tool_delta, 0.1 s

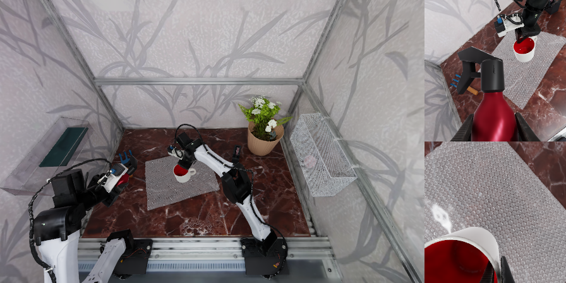R -158 833 505, -38 91 17, 41 0 91, 8. L -346 609 294, 23 64 74, 77 34 -54, 44. Camera 939, 0 78 62, 100 0 0

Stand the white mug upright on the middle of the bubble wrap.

R518508503495502507492 L501514514501503506456
